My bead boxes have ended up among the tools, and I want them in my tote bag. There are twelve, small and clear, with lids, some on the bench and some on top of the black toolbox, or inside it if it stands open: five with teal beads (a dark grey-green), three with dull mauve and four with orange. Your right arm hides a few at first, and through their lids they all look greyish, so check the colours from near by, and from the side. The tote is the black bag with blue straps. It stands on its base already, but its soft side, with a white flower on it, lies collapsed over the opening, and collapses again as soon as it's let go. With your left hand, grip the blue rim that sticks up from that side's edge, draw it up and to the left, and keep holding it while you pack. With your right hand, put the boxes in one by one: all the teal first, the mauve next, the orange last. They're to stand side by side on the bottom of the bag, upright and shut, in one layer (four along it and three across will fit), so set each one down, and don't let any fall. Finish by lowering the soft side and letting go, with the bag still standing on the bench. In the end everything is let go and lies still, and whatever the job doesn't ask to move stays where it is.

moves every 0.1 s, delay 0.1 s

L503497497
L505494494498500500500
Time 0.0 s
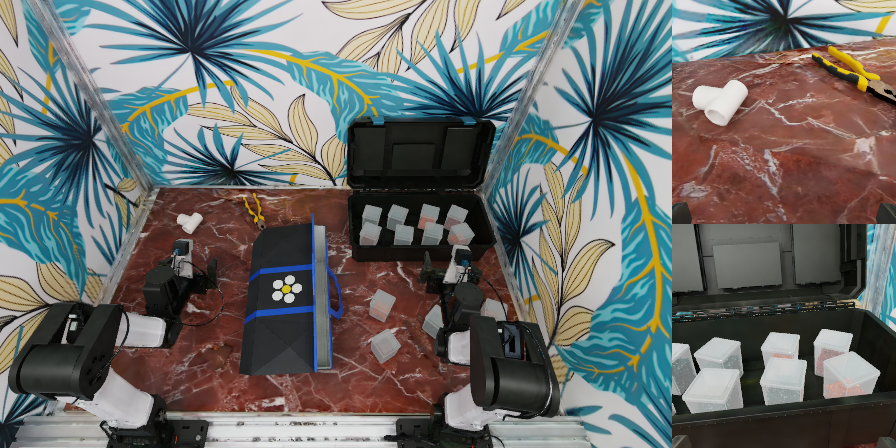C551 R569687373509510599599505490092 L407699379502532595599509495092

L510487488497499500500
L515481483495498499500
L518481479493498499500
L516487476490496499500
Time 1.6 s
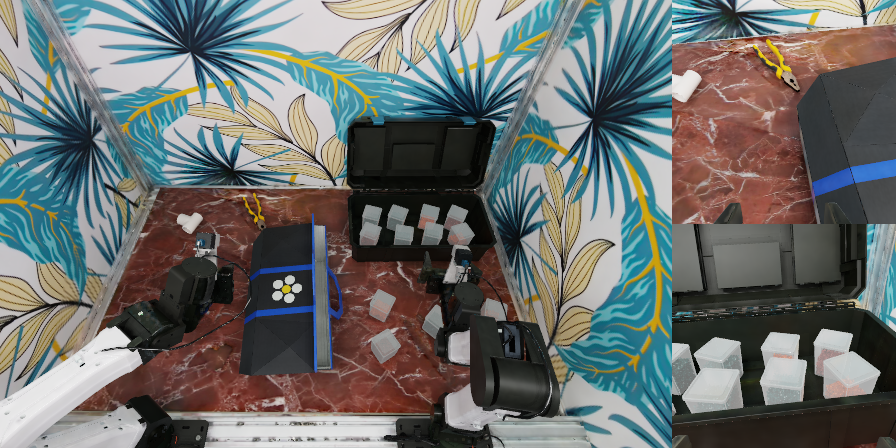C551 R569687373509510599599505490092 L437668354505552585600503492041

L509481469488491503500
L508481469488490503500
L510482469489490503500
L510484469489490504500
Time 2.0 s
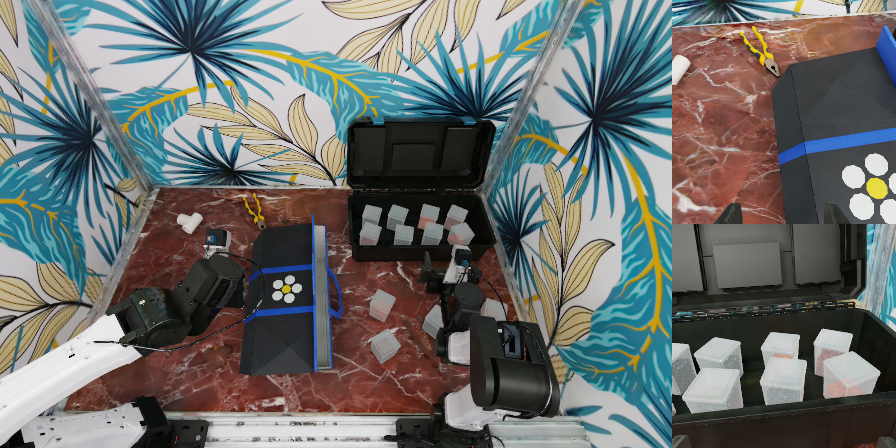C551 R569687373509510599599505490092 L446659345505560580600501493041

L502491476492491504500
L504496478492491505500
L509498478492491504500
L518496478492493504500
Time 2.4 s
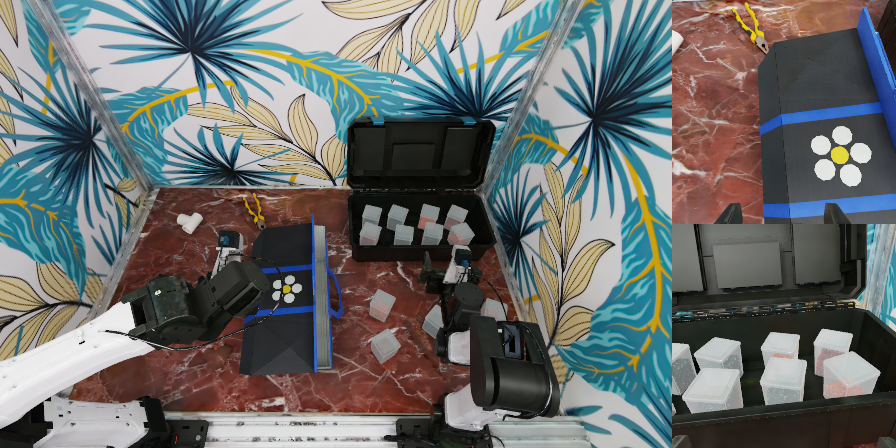C551 R569687373509510599599505490092 L454655338502567574600501496041

L521502480492493503500
L520509482493493503500
L523513483493493503500
L515511487494494503500
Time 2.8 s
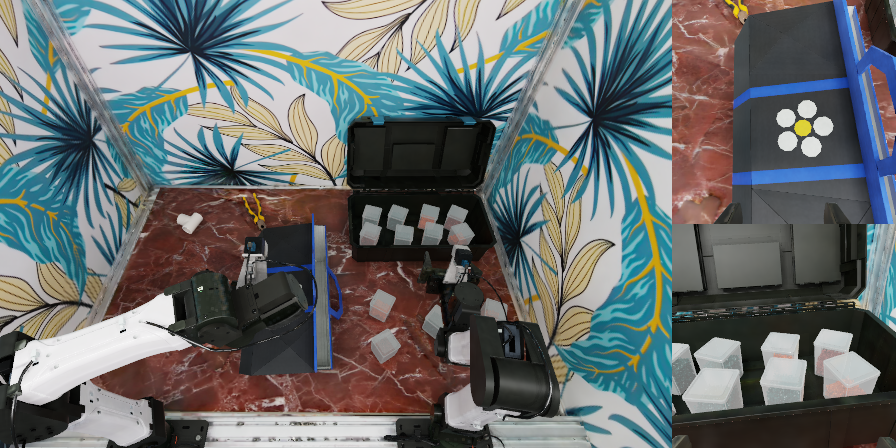C551 R569687373509510599599505490092 L466656332501573568600500499041

L516513489494495502500
L517517490494495502500
L524520489494496502500
L520518490494497502500
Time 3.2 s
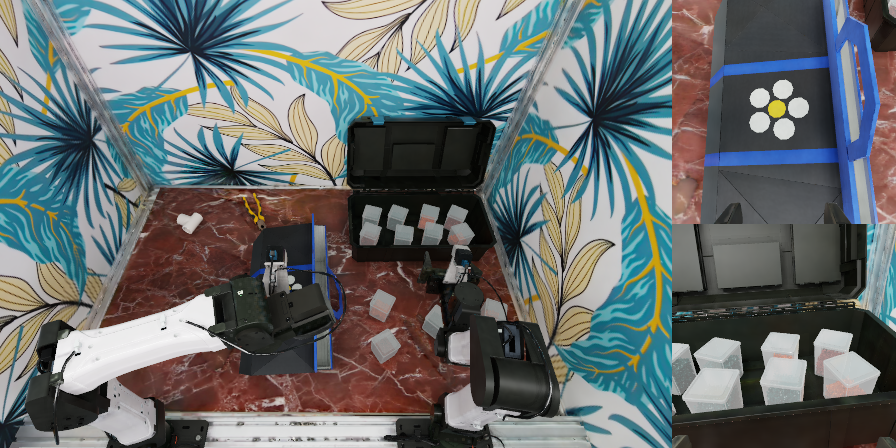C551 R569687373509510599599505490092 L474661329498576564600500502041

L516516491495497502500
L512511493496497501500
L512509494496498501500
L511509494497499502500
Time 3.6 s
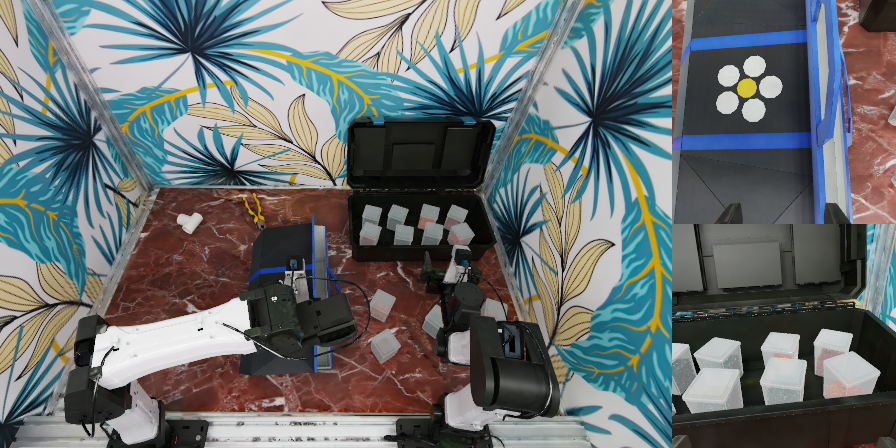C551 R569687373509510599599505490092 L481667327498579561600500504041

L508508494497499502500
L507506495498499502500
L506505496498499502500
L505505496
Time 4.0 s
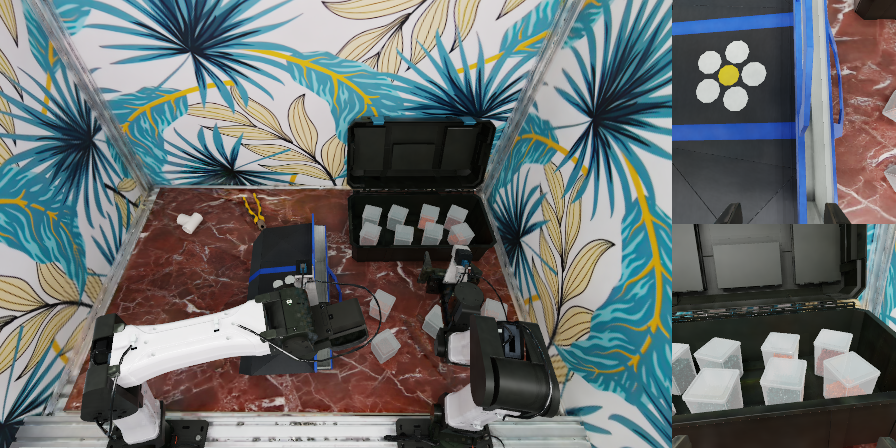C551 R569687373509510599599505490092 L485669326497581559600500504041

L505505496498499502500
L505505496498499502500
L503503497
L500502497
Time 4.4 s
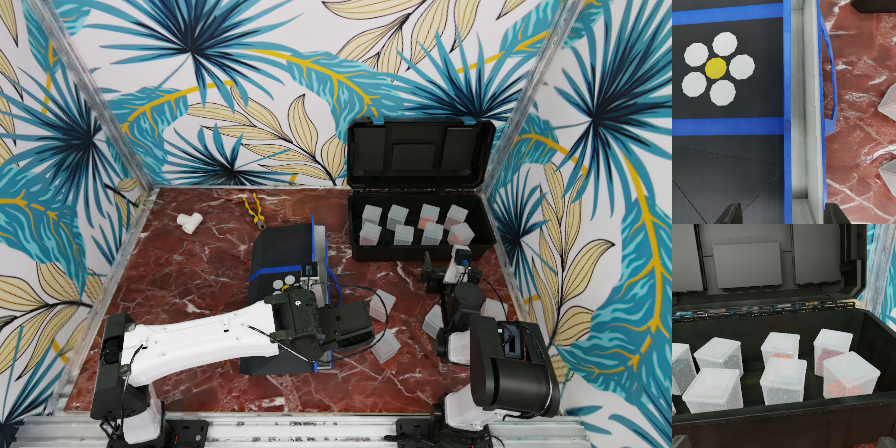C551 R569687373509510599599505490092 L487671326497582557600500505041

L498500497
L498500498
L497500498
L497500498
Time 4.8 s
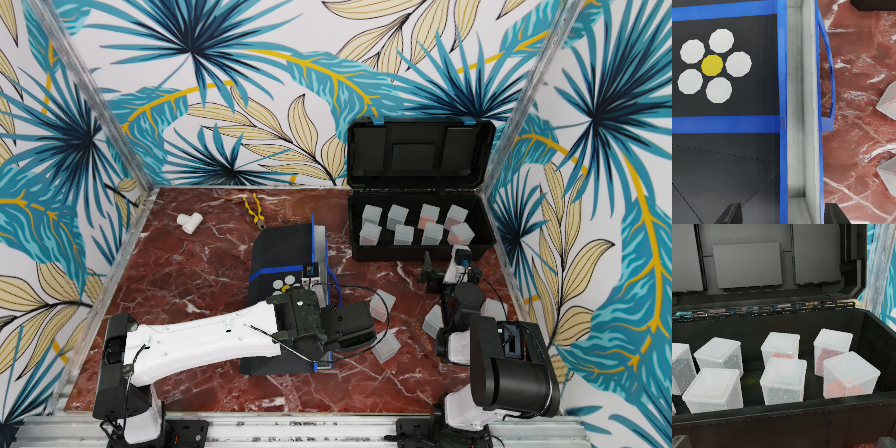C551 R569687373509510599599505490092 L488672325498582557600499505041

L497500498
L496500499
L496500499
L496500500
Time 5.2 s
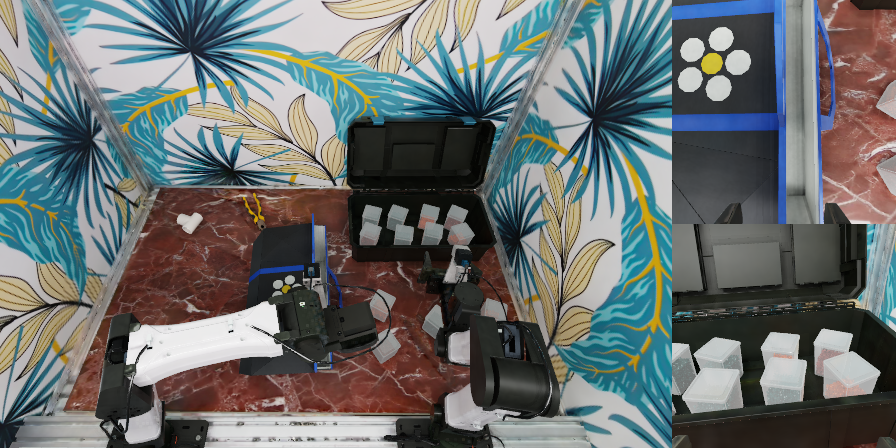C551 R569687373509510599599505490092 L488671325497582557600500505041

L498500500
hold
hold
hold
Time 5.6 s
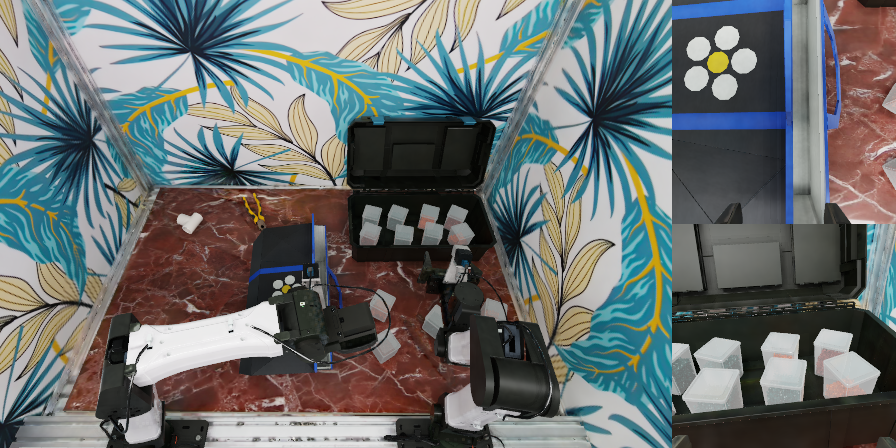C551 R569687373509510599599505490092 L487672325495583556600502505041

L501506502501500500489
L501511504501500500489
L502525507501499500494
L501537510
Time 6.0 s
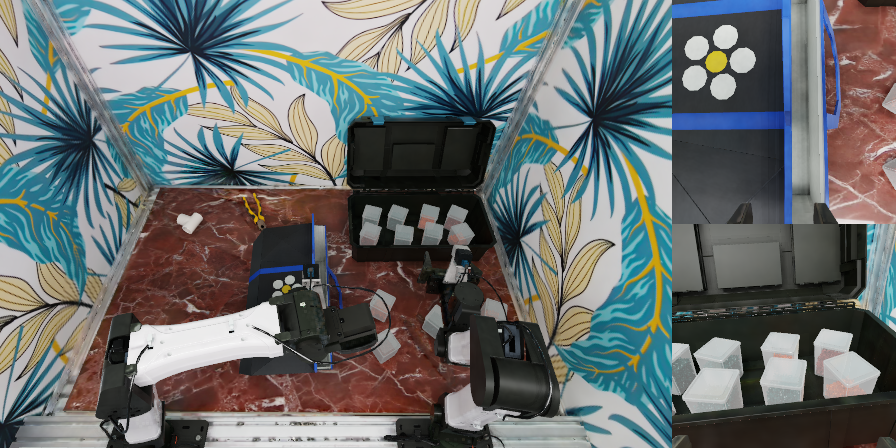C551 R569687373509510599599505490092 L487673325495583556600502505031

L502538512
L505533513
R499500502498500500500 L506523513501499497500
R498501503496500501500 L505517511501499497500
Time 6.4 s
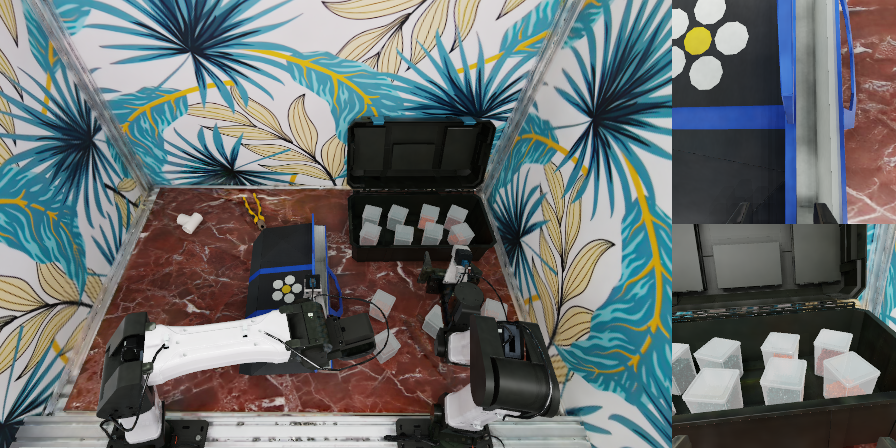C551 R569687373509510599599505490092 L487684326494583556600504506031

R496501508492501501500 L503511508501499498492
R494497513491501501500 L501508506501500499492
R494496516488501502500 L499506505500500500473
R495502515485502502500 L498506505500500501477
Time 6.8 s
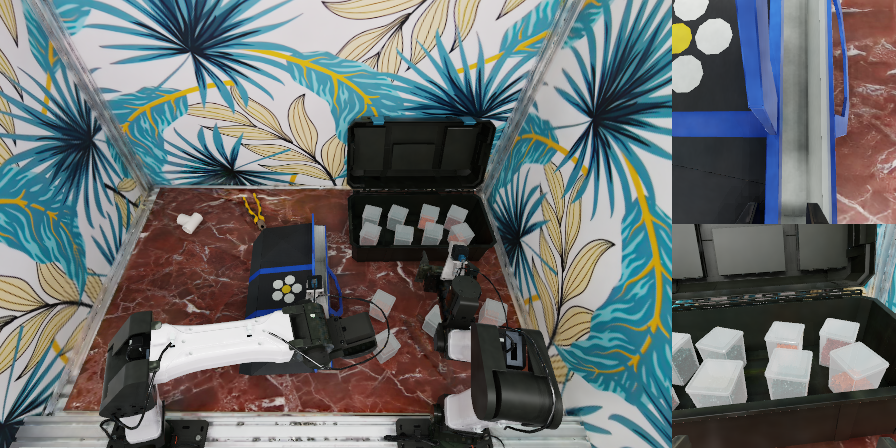C551 R567688374508517598599505491092 L489686327495582557600501507024

R495507514482503503500 L495499505500500499492
R493510514480503503500 L494491505500500497500
R494510513479503504484 L487478504501500494500
R495509511480503504484 L481465503501499492500
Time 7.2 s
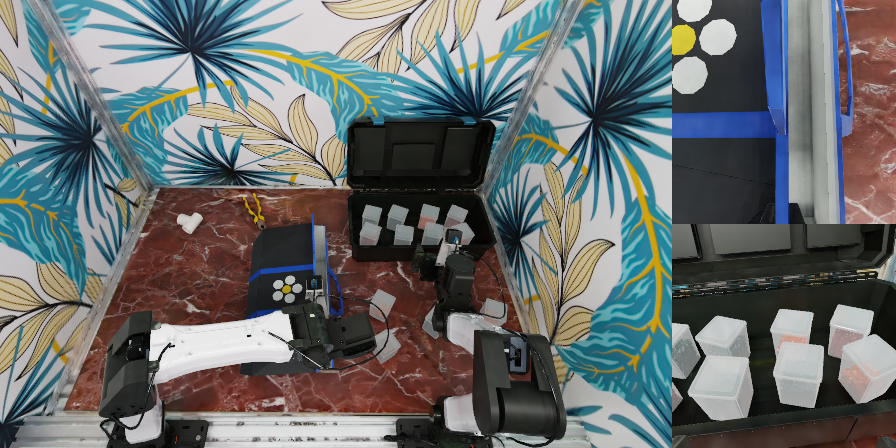C551 R565688380508531595599505490092 L488686327495582557600502506005

R496509508483503503491 L479461503501499492496
R495511507482503503500 L472459503501499492496
R494514509481503503500 L466462502501499494496
R495511509483503502500 L466468502500499495496
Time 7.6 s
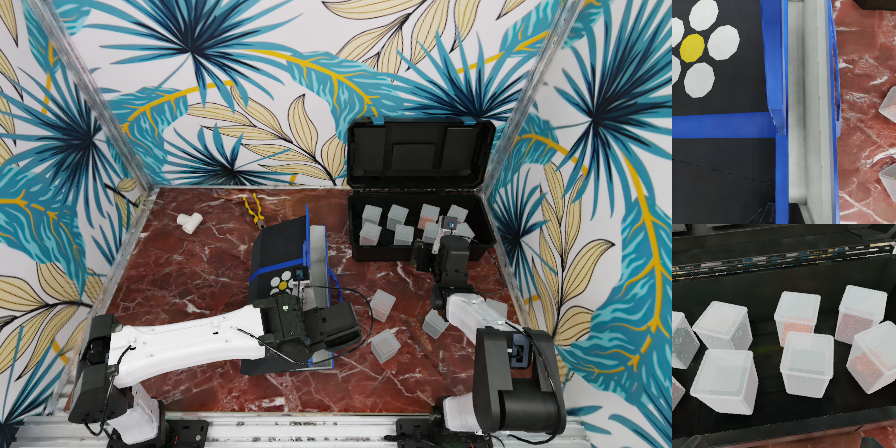C551 R563689384509547588599506487076 L485675327504582557599491506005

R494509510483503502500 L460470502500499496496
R494509509481503503500 L457473502500499496496
R494508509483503503500 L459478501500499497496
R494508508482503503500 L455480501500499497496
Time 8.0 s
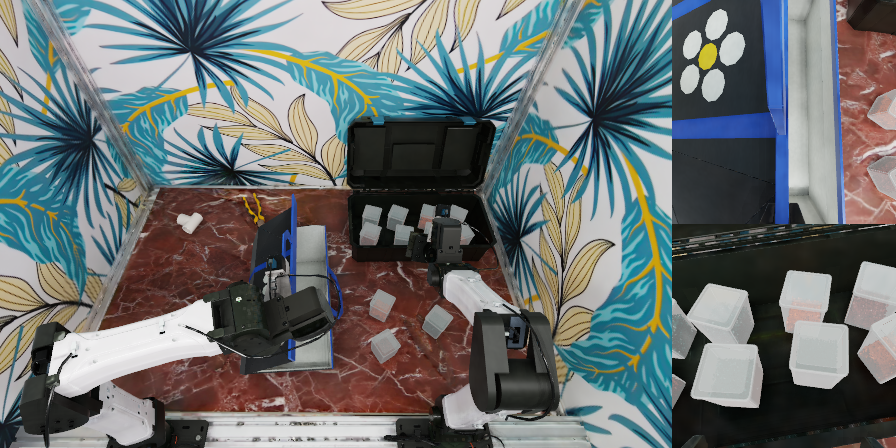C551 R561690388508561579599506485076 L476665326511581557598483506005

R493510507481503503500 L452483500500499497496
R493509507482503502500 L455487500500499497496
R493508507482503502500 L453489499500499497496
R493509505481503502500 L451492499500499497496
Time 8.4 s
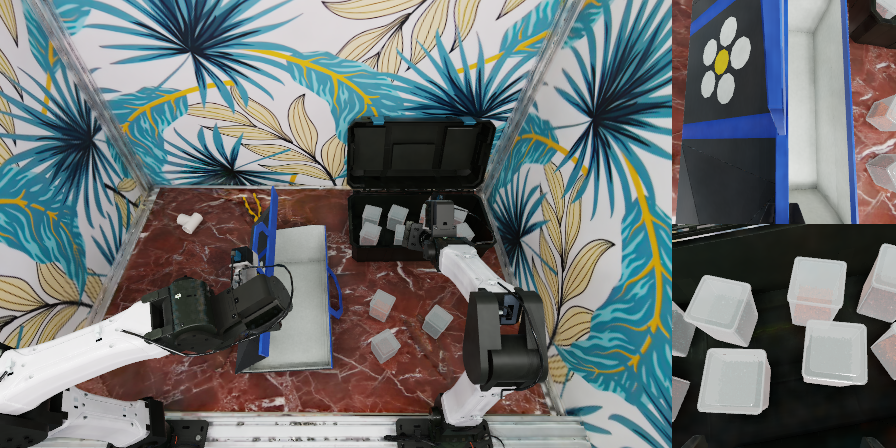C551 R558691393508572569598506483076 L465658326517580558597475505005

R494509505482502502500 L456496499500499498496
R493509504482502502500 L454498499500499497496
R492510502481502502500 L453502499500499496496
R492508502482502502500 L457504498500499497496
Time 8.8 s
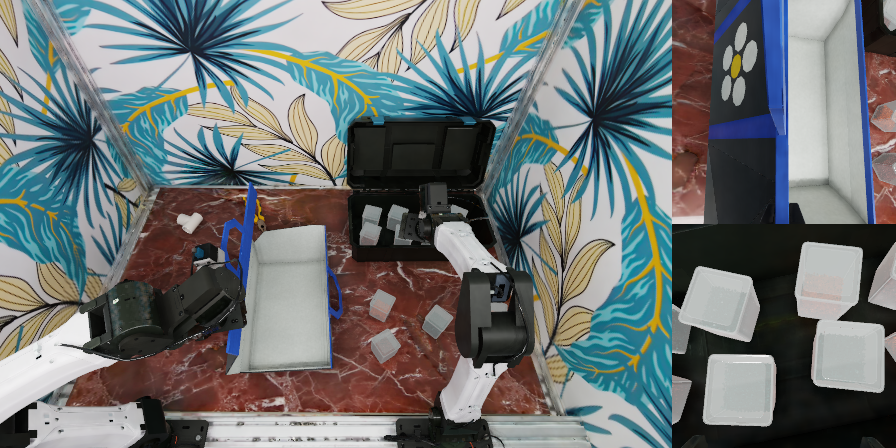C551 R557692397507582557598505480076 L452655325522579558595470505005

R491508502482502503500 L458506498500499495496
R491509501480502503500 L459508498500499495496
R492508499484501503500 L470509498500500496496
R491509497483501503500 L475509498500500496496
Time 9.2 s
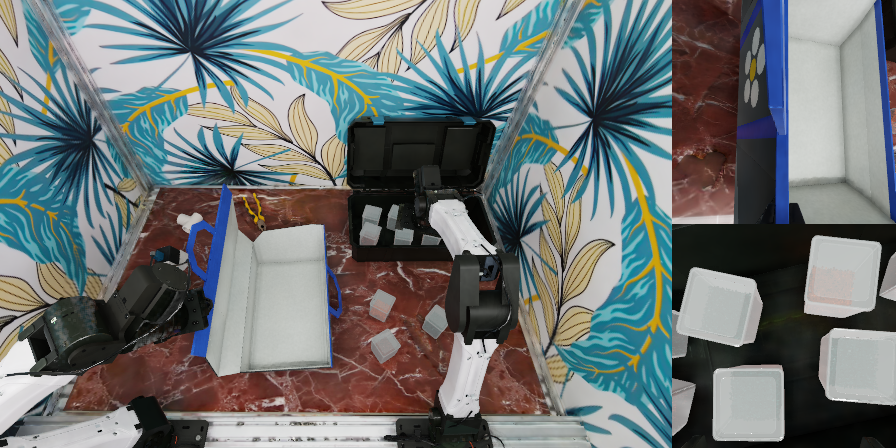C551 R555693402507589545597503478076 L437655324525577559593464506005

R490510495482501503500 L479509499500501495496
R490508500483501503500 L477511499500502495496
R490509498483501503500 L480511499500502494496
R492509491485501502500 L490509499500503495497
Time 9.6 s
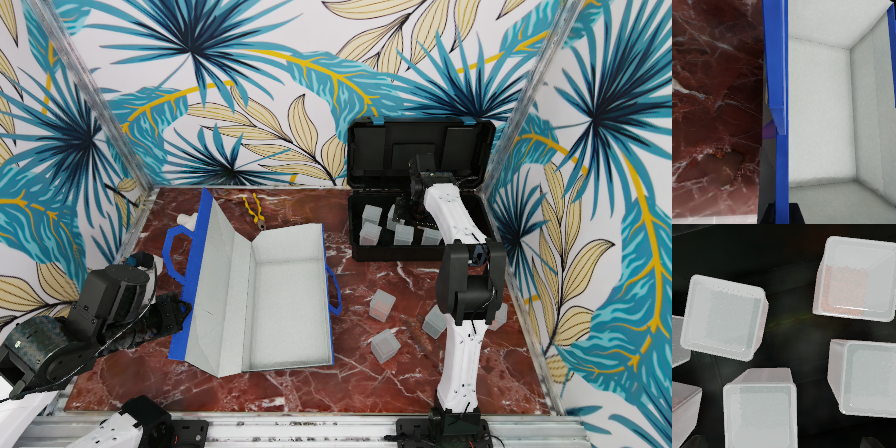C551 R554694405506594535597503476076 L427657324527576559592461508005

R493508490486501502500 L494508500500503495497
R493507490487500502500 L496508500500502495497
R493506493489500502500 L495509499500502496497
R493507492490500502500 L497508499500502496497
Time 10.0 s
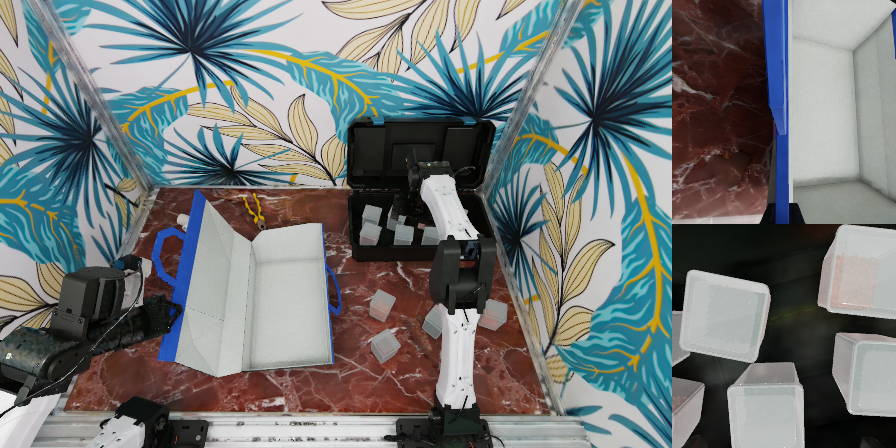C551 R553694406505596527597502476076 L423659324530575560590458508005

R493508491490500502500 L497507499500502496497
R493507493490501502500 L496507499500502497497
R493506495490501502500 L495507499500502497497
R493507493490500502500 L495508498500502497497
